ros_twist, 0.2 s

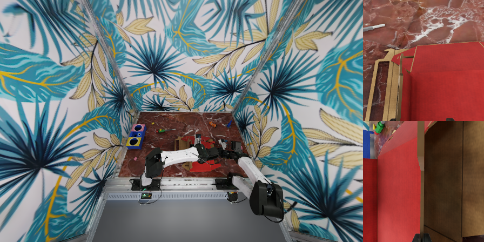R 211 -197 103, 38 75 -54, 0 -58 -81, 2. L 227 -44 184, 74 10 -66, 1 -99 -14, 40. Camera -105 62 890, 63 -2 -78, -1 -100 2

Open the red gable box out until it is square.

right_twist: {linear: {x: 0.001, y: 0.002, z: -0.002}, angular: {x: 0.00, y: 0.00, z: 0.00}}
right_gripper: {position: 0.000}
left_twist: {linear: {x: 0.001, y: 0.001, z: 0.000}, angular: {x: -0.02, y: -0.01, z: -0.02}}
left_gripper: {position: 0.050}
